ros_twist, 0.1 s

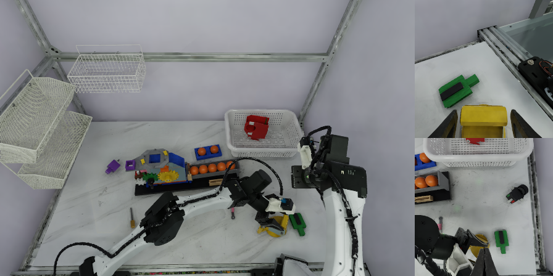R 248 -346 268, 51 0 -86, 0 -100 0, 0. L 174 -328 85, -40 -78 -48, -89 46 0, 59. Camera -120 -41 891, 65 -2 -76, -2 -100 1

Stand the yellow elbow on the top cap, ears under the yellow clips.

right_twist: {linear: {x: 0.000, y: 0.000, z: 0.000}, angular: {x: 0.00, y: 0.00, z: 0.00}}
right_gripper: {position: 0.000}
left_twist: {linear: {x: -0.003, y: -0.003, z: -0.003}, angular: {x: 0.00, y: 0.00, z: 0.00}}
left_gripper: {position: 0.060}
